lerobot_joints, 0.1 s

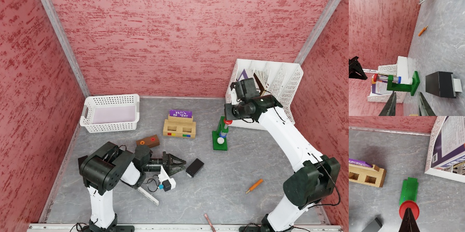R joints 18 99 99 -55 5 9, 428 -184 245, 58 8 -81, 12 -99 -1, 0. L joints -27 109 26 74 60 86, 251 18 104, 6 -99 -9, -22 7 -97, 30. Camera -128 71 884, 64 -2 -77, 0 -100 2
{"right_j1.pos": 17.7, "right_j2.pos": 98.5, "right_j3.pos": 98.8, "right_j4.pos": -55.0, "right_j5.pos": 4.6, "right_j6.pos": 9.2, "right_grip.pos": 0, "left_j1.pos": -26.9, "left_j2.pos": 109.2, "left_j3.pos": 25.7, "left_j4.pos": 74.3, "left_j5.pos": 59.8, "left_j6.pos": 85.7, "left_grip.pos": 32}

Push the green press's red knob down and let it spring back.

{"right_j1.pos": 17.8, "right_j2.pos": 99.6, "right_j3.pos": 91.4, "right_j4.pos": -51.7, "right_j5.pos": 3.7, "right_j6.pos": 8.7, "right_grip.pos": 0, "left_j1.pos": -26.9, "left_j2.pos": 109.2, "left_j3.pos": 25.7, "left_j4.pos": 74.3, "left_j5.pos": 59.8, "left_j6.pos": 85.7, "left_grip.pos": 33}
